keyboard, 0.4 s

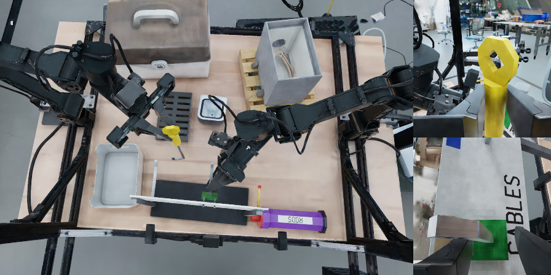R 10 703 78, -67 32 -67, 4 92 40, 35. L -73 559 165, 78 9 -62, -62 -1 -78, 18. Camera 942, 0 96 27, 100 0 0

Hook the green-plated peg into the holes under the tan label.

R> a1 r5 w4 i7 q1 l1 x15 L> x18
